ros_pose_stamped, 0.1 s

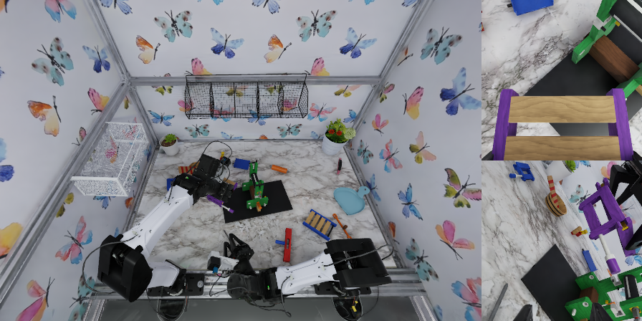R 114 107 142, 87 44 -21, 42 -47 77, 41. L 310 138 188, 48 -31 -82, -52 -85 2, 83. Camera -117 68 881, 63 0 -78, -1 -100 0
right_pose: {position: {x: 0.1137, y: 0.1069, z: 0.1417}, orientation: {x: 0.599, y: 0.495, z: 0.614, w: 0.139}}
right_gripper: {position: 0.0412}
left_pose: {position: {x: 0.3101, y: 0.1383, z: 0.1877}, orientation: {x: 0.920, y: -0.255, z: 0.285, w: 0.091}}
left_gripper: {position: 0.0828}

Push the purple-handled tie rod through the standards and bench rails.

right_pose: {position: {x: 0.0924, y: 0.0842, z: 0.1010}, orientation: {x: 0.664, y: 0.470, z: 0.577, w: 0.069}}
right_gripper: {position: 0.0417}
left_pose: {position: {x: 0.3104, y: 0.1382, z: 0.1878}, orientation: {x: 0.919, y: -0.255, z: 0.286, w: 0.092}}
left_gripper: {position: 0.0422}
